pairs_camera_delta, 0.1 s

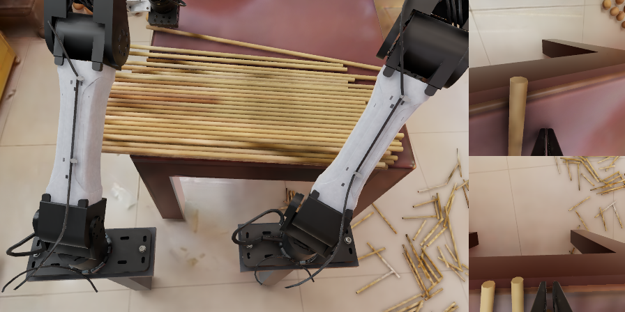R 391 -161 769, 24 47 85, -3 88 -48, 8. L -164 -343 840, -2 9 100, 5 -99 10, 3. Camera 608, 4 -46 -89

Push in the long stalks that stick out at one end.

R: position x=-4 y=-1 z=-1 rotation rx=-0.7 ry=+0.4 rz=-0.2 grip=-1 | L: position x=+0 y=+3 z=-1 rotation rx=-1.0 ry=-0.1 rz=+0.0 grip=-1
